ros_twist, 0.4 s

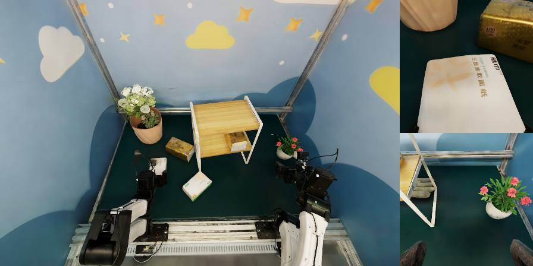R 234 -349 207, 90 -1 -43, -2 -100 0, 91. L 287 289 37, 86 -3 -52, -4 -100 0, 81. Camera -118 75 875, 63 -3 -78, -2 -100 2

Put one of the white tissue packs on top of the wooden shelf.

right_twist: {linear: {x: 0.000, y: 0.000, z: 0.000}, angular: {x: 0.00, y: 0.00, z: 0.00}}
right_gripper: {position: 0.091}
left_twist: {linear: {x: -0.056, y: -0.067, z: 0.184}, angular: {x: 0.08, y: -0.22, z: 0.04}}
left_gripper: {position: 0.040}
